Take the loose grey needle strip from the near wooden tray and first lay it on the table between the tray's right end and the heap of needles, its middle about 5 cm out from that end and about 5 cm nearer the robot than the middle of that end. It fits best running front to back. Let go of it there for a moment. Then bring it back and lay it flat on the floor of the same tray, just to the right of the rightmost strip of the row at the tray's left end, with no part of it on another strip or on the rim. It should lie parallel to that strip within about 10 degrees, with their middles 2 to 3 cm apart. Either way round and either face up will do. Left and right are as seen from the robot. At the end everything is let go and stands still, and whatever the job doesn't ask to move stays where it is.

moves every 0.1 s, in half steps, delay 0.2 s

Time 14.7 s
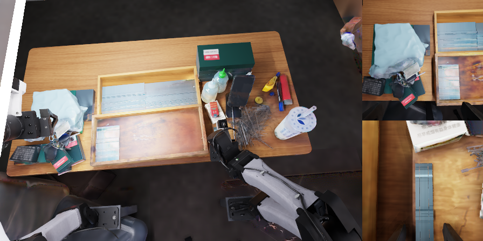C571 R538710297495588548600500510043 L404639299497587549600500506092

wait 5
R502498500500500500460
R500500500500500500460
R500500500500498500480
R500500500500498500482
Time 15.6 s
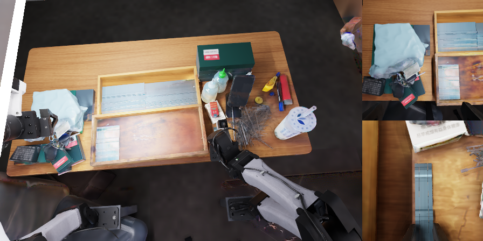C571 R538710297496588548600500510020 L404639299497587549600500506092

R500500500500498500482
R500500500500498500482
R500480500
R500460500
R500412500
R498368502
R463362503
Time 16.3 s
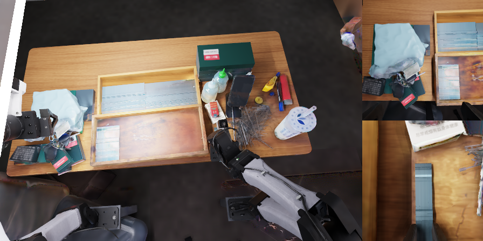C571 R538708297496588547600499510019 L404639299497587549600500506092

R438382493
R399446484488500496490
R379492487488504498490
R367516495490510503490
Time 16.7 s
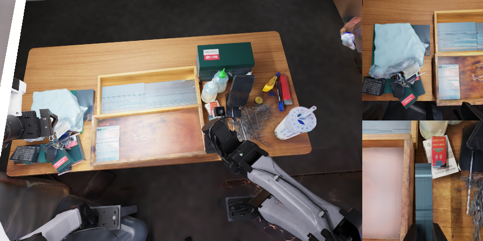C571 R528685301491585552599503513019 L404639299497587549600500506092

R358510504495512509490
R348498515500512516490
R344492518501512520490
R342496518501510520490
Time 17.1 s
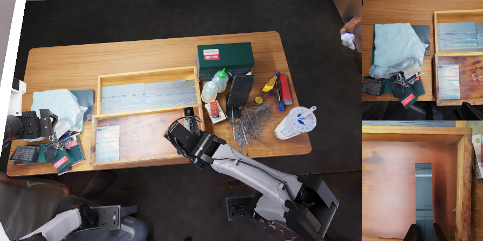C571 R504688299490588546599503515019 L404639299497587549600500506092

R338500517501510518490
R337508511502508516490
R340514505502508512490
R367522497499508504490
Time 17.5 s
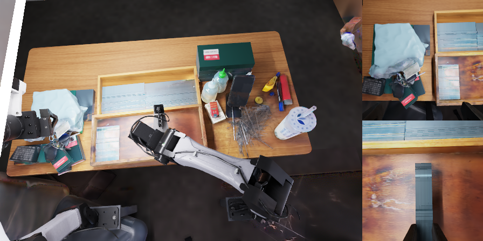C571 R477689302483587546598513513019 L404639299497587549600500506092

R390526492500508500490
R431526490499506496490
R457522492499506494490
R487516494499506492490
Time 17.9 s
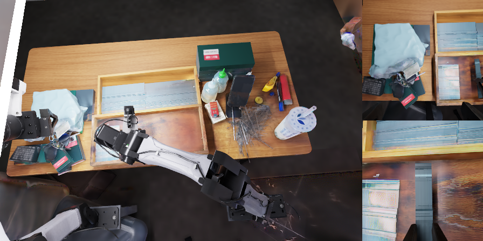C571 R452692302477585547597519513019 L404639299497587549600500506092

R500510498499506492490
R508508497499504492490
R507508497499504494490
R505510497501502494490
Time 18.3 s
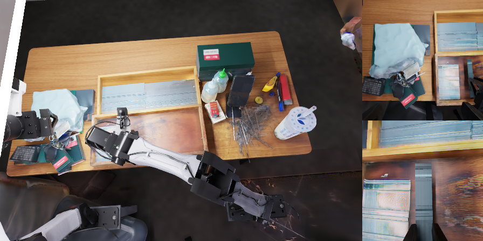C571 R448693302478586546598519511019 L404639299497587549600500506092

R505510497501502494490
R505508497
R503506496
hold
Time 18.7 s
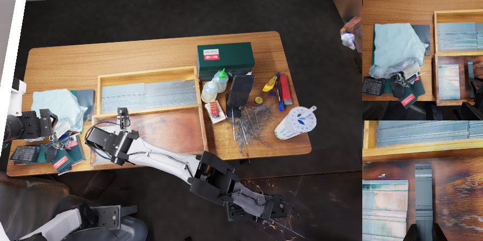C571 R449694302481586547598516510019 L404639299497587549600500506092

hold
hold
hold
hold
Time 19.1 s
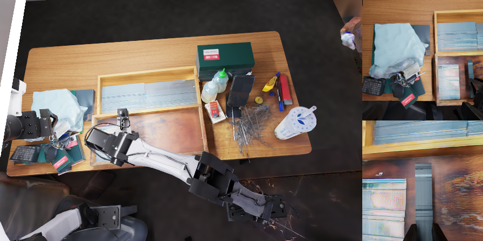C571 R449695302481586547598516510019 L404639299497587549600500506092

R492506497
R485512494
R479520491500502500490
R478526487
R486524488
R491520491
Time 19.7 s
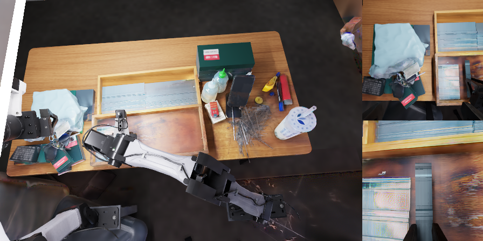C571 R446697301481586547598516510019 L404639299497587549600500506092

R495514495
R494512497
R496508499
R496506501
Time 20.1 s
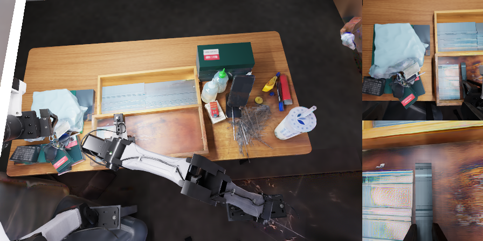C571 R445700299482587547598515510019 L404639299497587549600500506092

R496502501
R496502501
R496502501
R496502501
R496502501
R496502501
R496502501
R498502502
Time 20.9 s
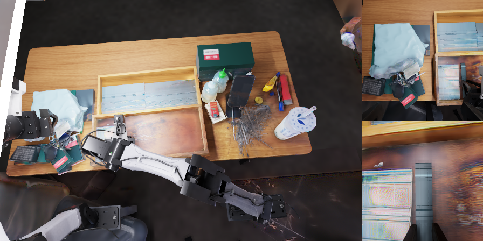C571 R445700299483587547598515509019 L404639299497587549600500506092

hold
R502504500
R502506498
R502506498
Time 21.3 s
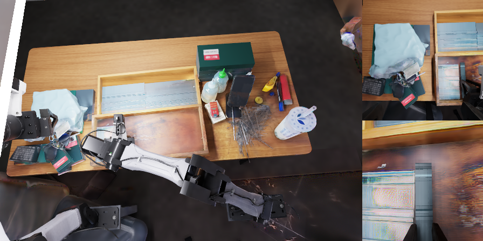C571 R444700299481586547598516509019 L404639299497587549600500506092

R504504499
R504504499
R502502498
R502500500
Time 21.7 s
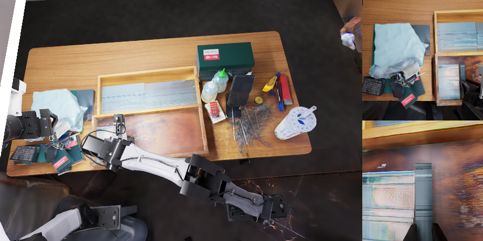C571 R444700299481586547598516509019 L404639299497587549600500506092

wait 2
R502498500
R506498499
R506498499
R504496501
R502494500
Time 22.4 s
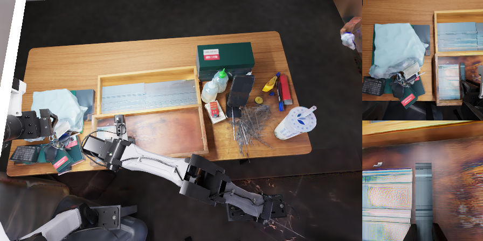C571 R445702299482586547598515509019 L404639299497587549600500506092

R502494500
R502492500
R502494500
R502492500
R502494500
R502494500
R502494500
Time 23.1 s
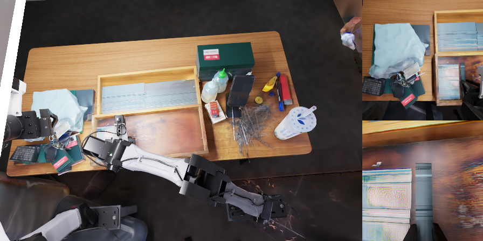C571 R445702299482586547598515509019 L404639299497587549600500506092

R502494500
R502494498
R502494498
R500492498
R500490500
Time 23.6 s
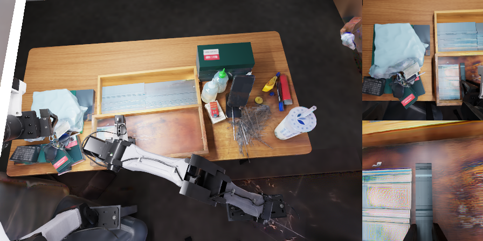C571 R445702299482586548598515509019 L404639299497587549600500506092

R500490500
R500490500
R500490500
R500490500
R498490500
R496490499
R496490499
R494490501
R494492501
R494494501
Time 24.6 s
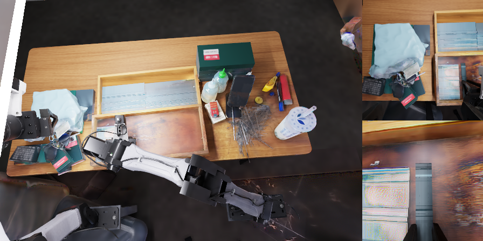C571 R445701298483587547599514509019 L404639299497587549600500506092

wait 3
R496500499
R492502501
R494502501
R496506499
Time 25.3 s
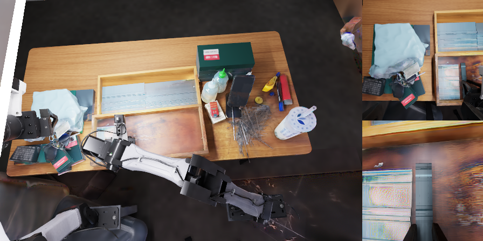C571 R445700299482586547598515509019 L404639299497587549600500506092

R500514498
R502514498
R502514498
R502514498
R502514498
R502514498
R502512498
R502512500
R502512500
R502512500
R502510498
R500506500
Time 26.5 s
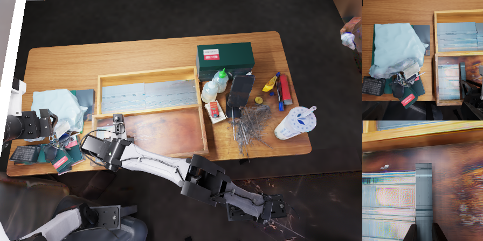C571 R444699299481586548598516509019 L404639299497587549600500506092

hold
hold
hold
hold
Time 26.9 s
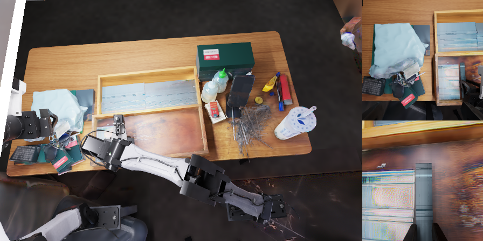C571 R444701299482586547598516509019 L404639299497587549600500506092

hold
R500496500500500502515
R500498500500500500515
R500498500500500500513
hold
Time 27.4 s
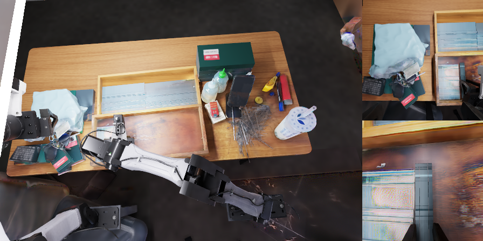C571 R444701299482586547598516509026 L404639299497587549600500506092

hold
hold
R502480498
R502460498
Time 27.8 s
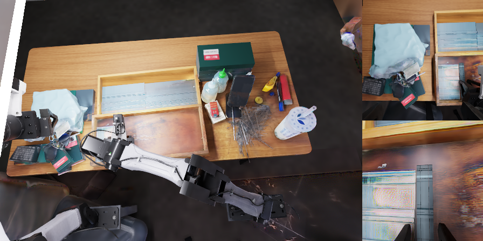C571 R444700299482586547598516509033 L404639299497587549600500506092

R516416484
R535386471
R557378454
R567364439
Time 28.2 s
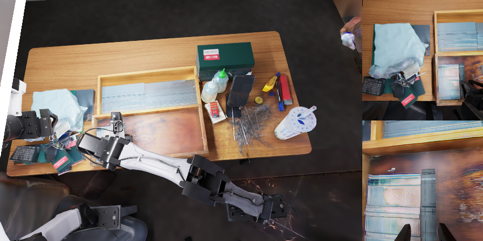C571 R443695299482586547598516509033 L404639299497587549600500506092

R560374446503502507500
R555406457
R542454478
R532486490501504494500
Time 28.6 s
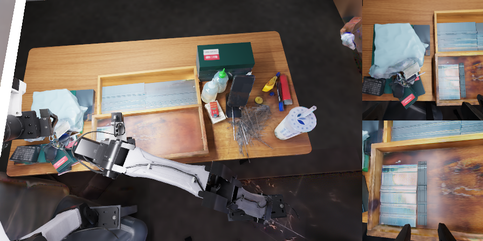C571 R450678291479586547598518511033 L404639299497587549600500506092

R525494495503504496500
R521490497
R516488498
R514480498
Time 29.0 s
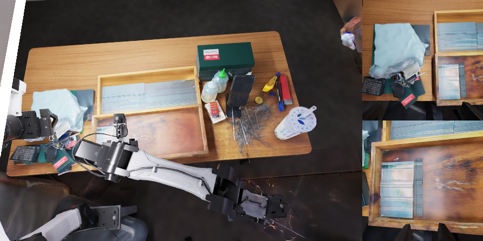C571 R453676289481587546598516510033 L404639299497587549600500506092

R510476499
R508478501
R504484503
R502496502
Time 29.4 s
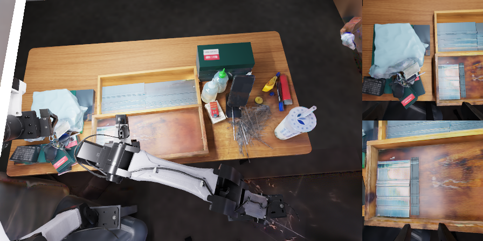C571 R454675289482587546598516509033 L404639299497587549600500506092

R502504500
R500506500
R500506500
hold
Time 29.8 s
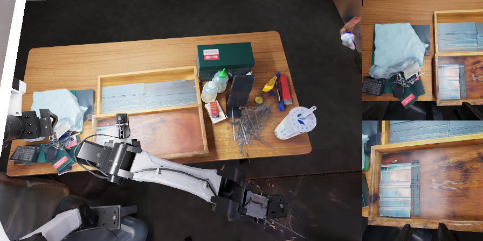C571 R455673289481586548598516509033 L404639299497587549600500506092

hold
hold
hold
hold
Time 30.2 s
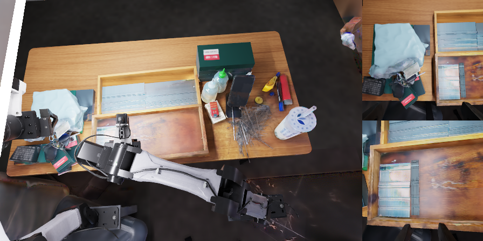C571 R455674289481586548598516509033 L404639299497587549600500506092

hold
hold
hold
hold
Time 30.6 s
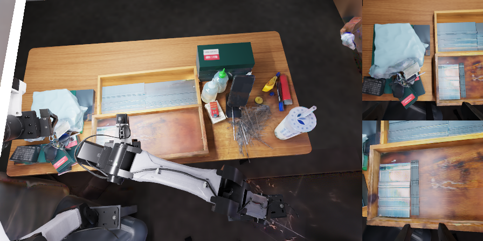C571 R455674289482586548598516509033 L404639299497587549600500506092

hold
hold
hold
hold
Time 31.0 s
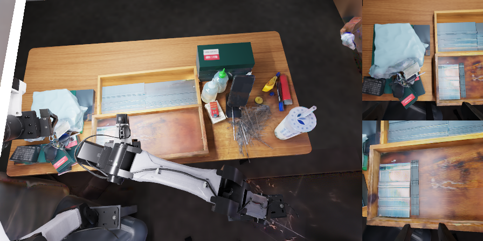C571 R455674289482586548598516509033 L404639299497587549600500506092

done
